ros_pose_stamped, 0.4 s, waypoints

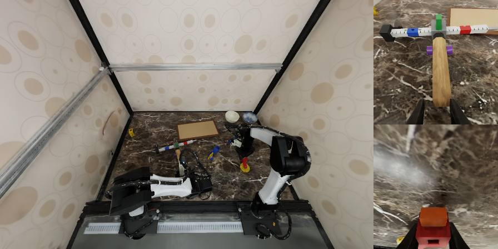R 289 -316 31, -21 -10 -97, 42 -91 0, 34. L 197 90 87, 78 25 -57, 27 -96 -4, 34. Camera -55 64 799, 63 -1 -77, -1 -100 0
right_pose: {position: {x: 0.2886, y: -0.3158, z: 0.0313}, orientation: {x: 0.970, y: 0.214, z: -0.114, w: 0.024}}
right_gripper: {position: 0.0339}
left_pose: {position: {x: 0.1967, y: 0.0898, z: 0.0867}, orientation: {x: -0.879, y: -0.114, z: -0.456, w: 0.081}}
left_gripper: {position: 0.0336}

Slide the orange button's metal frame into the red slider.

right_pose: {position: {x: 0.2790, y: -0.3169, z: 0.0340}, orientation: {x: 0.967, y: 0.213, z: -0.136, w: 0.023}}
right_gripper: {position: 0.0000}
left_pose: {position: {x: 0.2001, y: 0.0884, z: 0.0963}, orientation: {x: -0.871, y: -0.118, z: -0.471, w: 0.075}}
left_gripper: {position: 0.0324}
